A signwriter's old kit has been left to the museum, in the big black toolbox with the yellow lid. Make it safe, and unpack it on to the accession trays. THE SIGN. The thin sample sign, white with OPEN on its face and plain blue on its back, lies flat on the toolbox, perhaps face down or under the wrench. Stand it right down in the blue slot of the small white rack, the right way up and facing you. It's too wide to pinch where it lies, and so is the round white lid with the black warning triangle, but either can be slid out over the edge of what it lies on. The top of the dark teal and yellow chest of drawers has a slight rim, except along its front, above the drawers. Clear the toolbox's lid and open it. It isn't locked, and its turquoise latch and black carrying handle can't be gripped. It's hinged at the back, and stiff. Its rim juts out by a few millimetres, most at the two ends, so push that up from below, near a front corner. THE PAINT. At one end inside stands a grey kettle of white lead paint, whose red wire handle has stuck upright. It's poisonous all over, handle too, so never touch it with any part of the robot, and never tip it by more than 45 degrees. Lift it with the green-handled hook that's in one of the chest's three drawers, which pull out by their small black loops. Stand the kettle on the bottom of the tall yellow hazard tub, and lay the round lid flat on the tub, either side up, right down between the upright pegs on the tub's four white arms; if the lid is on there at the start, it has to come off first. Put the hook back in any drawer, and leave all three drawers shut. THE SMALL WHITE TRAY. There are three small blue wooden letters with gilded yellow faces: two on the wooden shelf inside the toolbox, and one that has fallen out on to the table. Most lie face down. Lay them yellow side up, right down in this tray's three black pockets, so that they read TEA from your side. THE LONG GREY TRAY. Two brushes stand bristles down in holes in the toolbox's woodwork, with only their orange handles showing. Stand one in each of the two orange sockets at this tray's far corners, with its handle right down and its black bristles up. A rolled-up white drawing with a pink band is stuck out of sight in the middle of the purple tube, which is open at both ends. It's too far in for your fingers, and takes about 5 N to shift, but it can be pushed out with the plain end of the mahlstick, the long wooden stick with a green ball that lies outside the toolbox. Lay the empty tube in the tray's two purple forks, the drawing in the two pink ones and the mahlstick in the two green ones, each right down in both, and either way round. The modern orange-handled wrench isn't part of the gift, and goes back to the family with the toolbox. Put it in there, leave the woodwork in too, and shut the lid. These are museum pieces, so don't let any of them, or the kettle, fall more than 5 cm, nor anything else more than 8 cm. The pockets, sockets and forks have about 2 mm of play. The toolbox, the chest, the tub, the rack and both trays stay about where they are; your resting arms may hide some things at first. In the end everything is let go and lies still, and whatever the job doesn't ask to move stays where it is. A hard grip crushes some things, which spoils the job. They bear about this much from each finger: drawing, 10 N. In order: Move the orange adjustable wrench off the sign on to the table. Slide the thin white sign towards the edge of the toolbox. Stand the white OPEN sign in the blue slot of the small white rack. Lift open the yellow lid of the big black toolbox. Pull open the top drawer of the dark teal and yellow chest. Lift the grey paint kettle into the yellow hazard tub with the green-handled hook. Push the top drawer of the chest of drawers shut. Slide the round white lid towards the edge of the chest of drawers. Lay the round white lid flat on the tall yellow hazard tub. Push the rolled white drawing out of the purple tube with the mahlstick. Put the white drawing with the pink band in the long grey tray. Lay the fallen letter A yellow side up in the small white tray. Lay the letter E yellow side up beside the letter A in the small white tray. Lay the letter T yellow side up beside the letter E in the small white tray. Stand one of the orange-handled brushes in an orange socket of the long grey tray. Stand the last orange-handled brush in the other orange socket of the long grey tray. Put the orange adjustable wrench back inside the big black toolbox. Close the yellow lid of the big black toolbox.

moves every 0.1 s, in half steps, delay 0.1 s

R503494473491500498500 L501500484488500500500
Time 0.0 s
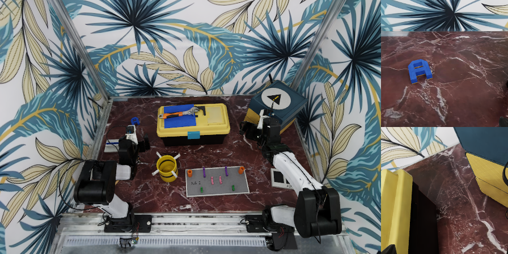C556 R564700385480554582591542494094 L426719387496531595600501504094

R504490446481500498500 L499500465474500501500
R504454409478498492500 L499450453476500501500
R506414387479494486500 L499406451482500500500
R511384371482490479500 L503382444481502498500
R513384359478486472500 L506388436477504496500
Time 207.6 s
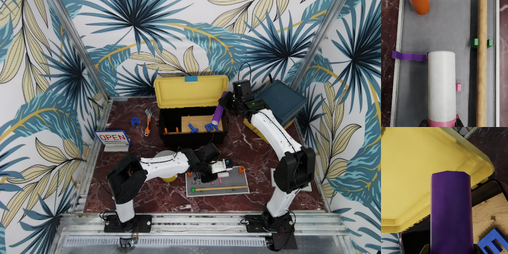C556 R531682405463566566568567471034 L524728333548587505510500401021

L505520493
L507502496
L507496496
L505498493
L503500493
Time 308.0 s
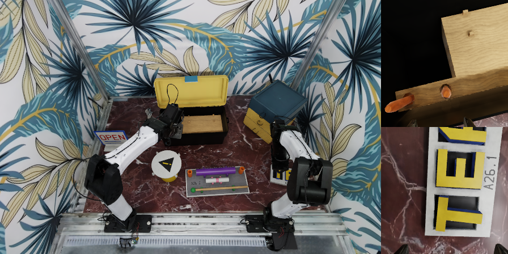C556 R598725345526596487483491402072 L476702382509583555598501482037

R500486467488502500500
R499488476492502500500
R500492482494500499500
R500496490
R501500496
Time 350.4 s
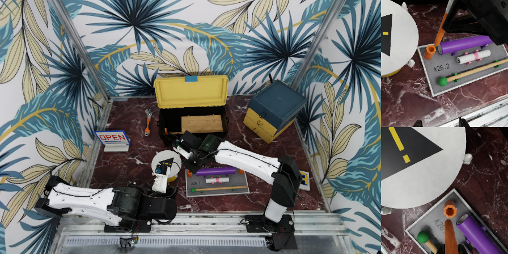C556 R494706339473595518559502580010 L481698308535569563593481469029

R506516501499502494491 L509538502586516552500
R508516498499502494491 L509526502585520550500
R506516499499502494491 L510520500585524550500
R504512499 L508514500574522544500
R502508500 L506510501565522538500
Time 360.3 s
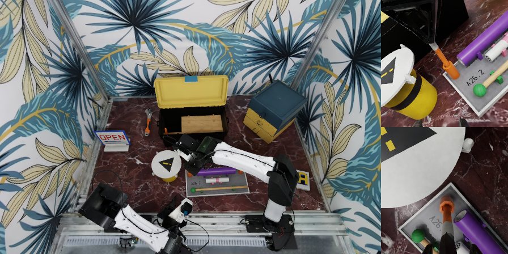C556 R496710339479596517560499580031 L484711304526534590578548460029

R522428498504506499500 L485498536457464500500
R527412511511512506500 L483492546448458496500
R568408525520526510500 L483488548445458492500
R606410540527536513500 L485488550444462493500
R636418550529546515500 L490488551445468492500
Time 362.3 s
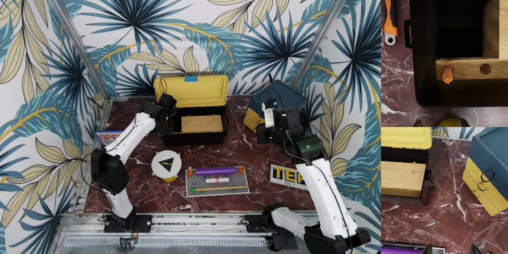C556 R563662358490569572599500515031 L462699382495594533600504502029

R496488519508500500500 L511498504498506492500
R495492515 L511496504501506494500
R496498511 L509494506503504493500
R499500506 L510494508503502493500
L508494509505502495500
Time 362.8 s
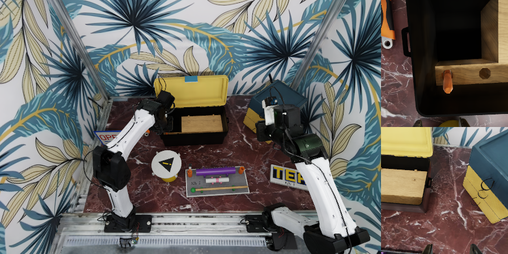C556 R562660361489566574599500515031 L463700381497595531600503500029

L506494509505502495500
L505496507
L503496505
L502496502
hold
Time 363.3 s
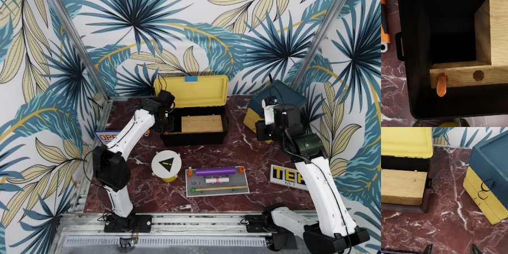C556 R562660361489566574599500515031 L464699382500595532600501498029

hold
hold
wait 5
L499516506
L501532516
L501532516
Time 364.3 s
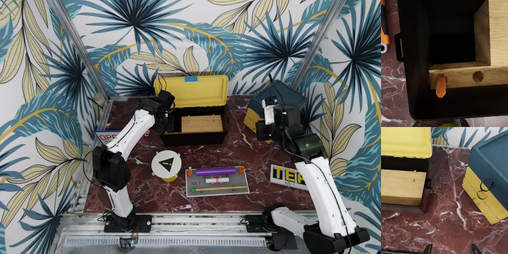C556 R563660361489566575599500514031 L464701382500595533600501498029

L504534520
L502538520
L502536518
L499538516
L500538518
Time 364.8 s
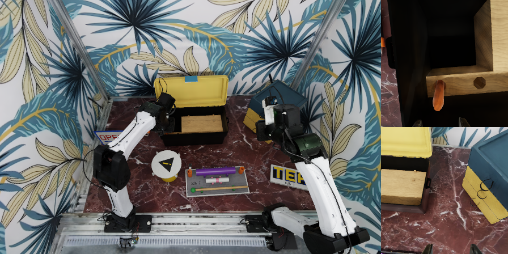C556 R563660361489566574599500514031 L465703384501594535600500498029

L499544516
L498540513
L498540511
L498540511
L498542511495498503500
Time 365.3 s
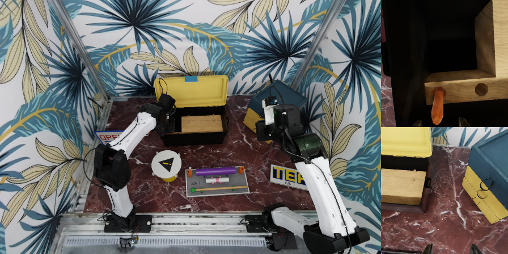C556 R563660361489566574599500514031 L465706385501594535600500498029

L498540511495498503500
L498536511495498503500
L498532509495498503500
L495528507495498503500
L495528507495498503500
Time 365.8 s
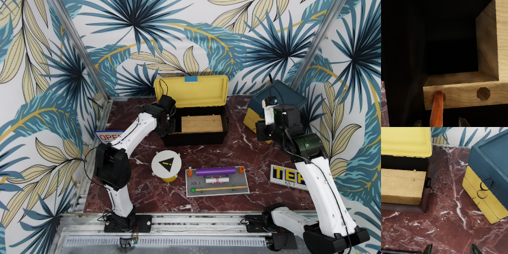C556 R563660361489566574599500514031 L465708386501594535600500498029

L495528505495498503500
L497524505495498503500
L498514502
L498504502
hold
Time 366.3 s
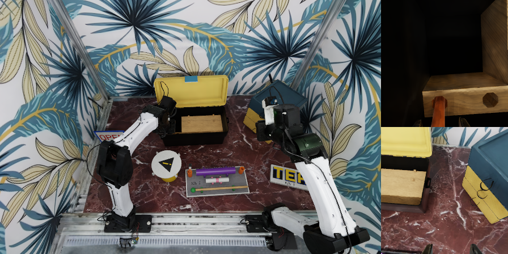C556 R563660361489566574599500514031 L464712386499595532600501498029

L498496500
L498496500
L500496500
L500496500
L500496500
hold
L500496500
hold
L500496500502500500471
L500496500502500500471
L500496500502500500488
L502496500500500498492
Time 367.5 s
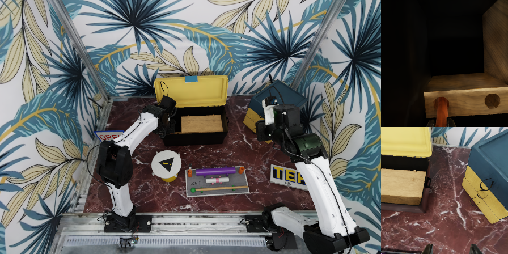C556 R563660361489566574599500514031 L464712386499595532600502499009

L502496500500500498492
L502496500500500498492
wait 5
L500488498
L499480494498500500492
L499472494
L499470494
L499470494
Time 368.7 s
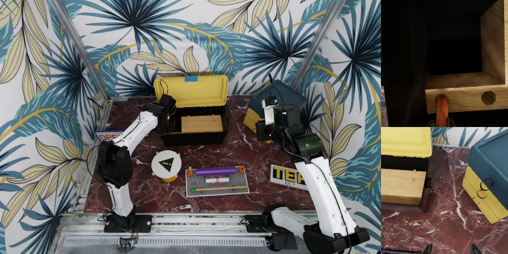C556 R563660361489566574599500514031 L464708386499595532600501499009

L498472492
L498472492
L498474492
L499476494
L499478494
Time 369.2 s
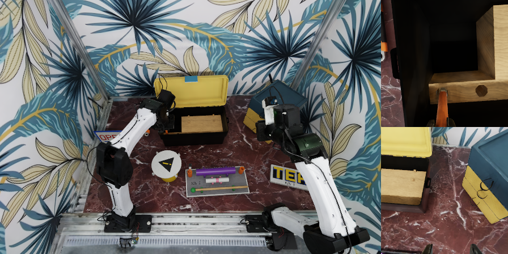C556 R563660361489566574599500514031 L464701386499594533600501499009

L499478494
L499482494
L501484496
L501488496495502503492
L501490496493502504492
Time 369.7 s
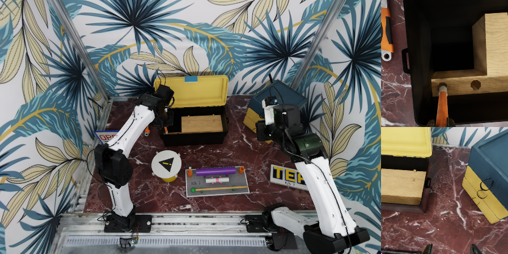C556 R563660361489566574599500514031 L464694386500594535600500499009

L502496498493502504492
L501498496491502504492
L498500490489502504492
L499490486487502505492
L498480482485502505492
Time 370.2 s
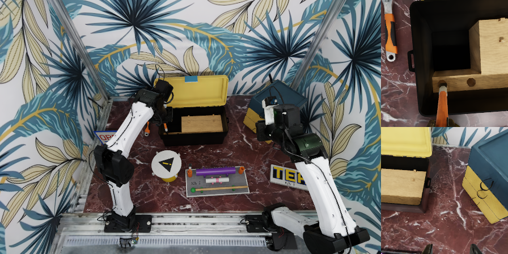C556 R563660361489566574599500514031 L464687386501594535600500499009

R483488497505498526500 L529466500493500483492
R466476494508496551500 L556458513499500464492
R460464485515498577500 L576460515499498443492
R462462481518500590500 L586464514497498433492
R462460481519496596515 L597458507492502420492
